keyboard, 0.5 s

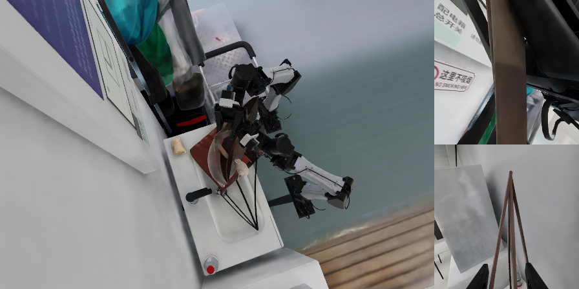R 25 815 247, -23 -15 -96, -96 20 20, 41. L 50 912 326, -82 -34 46, 57 -52 63, 15. Camera 1438, 0 97 26, 100 0 0

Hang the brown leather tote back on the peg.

R> d3 r6 w3 k1 j1 x41 L> a4 f9 w2 k1 l1 z39
